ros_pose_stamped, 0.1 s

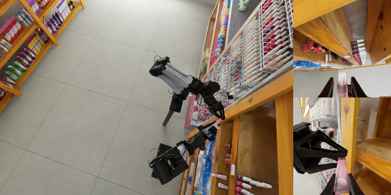R 222 50 212, 55 83 7, 83 -55 0, 22. L 245 92 227, 73 -67 -17, -8 -33 94, 30. Camera -101 -240 1019, -12 37 -92, 95 30 0
right_pose: {position: {x: 0.2223, y: 0.0504, z: 0.2121}, orientation: {x: -0.600, y: -0.323, z: -0.646, w: 0.345}}
right_gripper: {position: 0.0222}
left_pose: {position: {x: 0.2452, y: 0.0920, z: 0.2267}, orientation: {x: 0.737, y: 0.200, z: 0.345, w: 0.545}}
left_gripper: {position: 0.0303}

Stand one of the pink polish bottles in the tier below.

right_pose: {position: {x: 0.2221, y: 0.0505, z: 0.2121}, orientation: {x: -0.600, y: -0.323, z: -0.646, w: 0.345}}
right_gripper: {position: 0.0000}
left_pose: {position: {x: 0.2457, y: 0.0920, z: 0.2271}, orientation: {x: 0.736, y: 0.198, z: 0.347, w: 0.546}}
left_gripper: {position: 0.0306}
